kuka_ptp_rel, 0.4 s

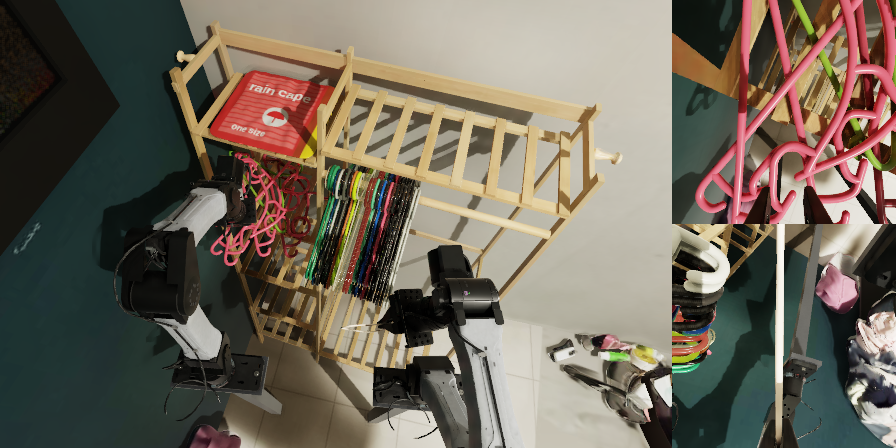R joints 6 47 52 -89 -34 81, 91 -124 193, 3 57 -82, -95 -23 -19, 4. L joints 1 97 64 -37 -4 -9, 373 247 86, 35 8 -94, 19 -98 -1, 23. Camera -121 -35 921, 51 3 -86, 8 -100 1

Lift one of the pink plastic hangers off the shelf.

R: PTP_REL {A1 -15.78, A2 -2.06, A3 -2.16, A4 1.03, A5 7.40, A6 -15.94}
R: GRIP(0.0)
L: PTP_REL {A1 2.31, A2 5.41, A3 0.87, A4 11.93, A5 -1.71, A6 7.22}
L: GRIP(23.1)
